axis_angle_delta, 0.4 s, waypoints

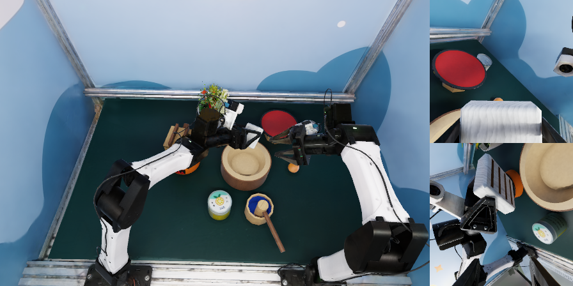R 336 -173 276, 24 82 -52, -41 -40 -82, 53. L 429 -107 223, 37 -90 -24, -72 -44 54, 74. Camera -80 7 901, 56 1 -83, 3 -100 1

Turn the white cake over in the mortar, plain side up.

right position: -5.8 -0.5 -3.5; rotation: -0.76 -0.53 0.37 23.0; gripper: 5.0
left position: -1.0 0.0 -3.4; rotation: 1.00 -0.01 0.00 22.2; gripper: 3.3
